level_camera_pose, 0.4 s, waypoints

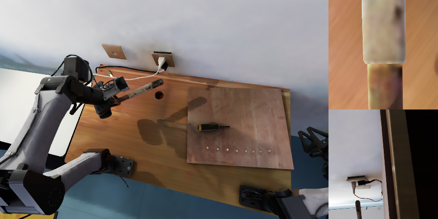R 480 704 125, -54 6 84, -2 100 -8, 50. L -251 593 241, 34 92 19, 41 4 -91, 20. Camera 722, -10 94 32, 99 11 0
R620676281446506584498600492050 L437648310534592519541504409020

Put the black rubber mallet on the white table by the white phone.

L397652301525592529577499436000
